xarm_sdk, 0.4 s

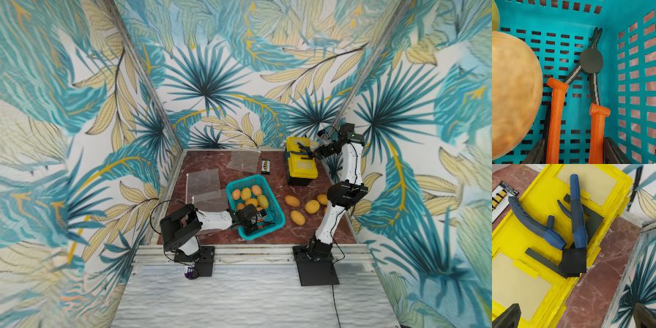R 492 -406 270, 52 14 -84, 45 -88 13, 93. L 139 -11 31, 10 -53 -84, -92 -37 13, 47. Camera -107 58 905, 62 -2 -78, -1 -100 2
right.set_servo_cartesian([492.3, -406.2, 269.6, 171.4, -31.5, 31.5])
right.set_gripper_position(845)
left.set_servo_cartesian([138.5, -10.6, 30.7, 171.3, -31.5, -63.2])
left.set_gripper_position(426)

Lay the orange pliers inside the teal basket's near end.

right.set_servo_cartesian([492.1, -405.9, 269.6, 171.5, -31.5, 31.5])
left.set_servo_cartesian([140.3, -8.6, 29.6, 172.0, -31.6, -63.4])
left.set_gripper_position(33)
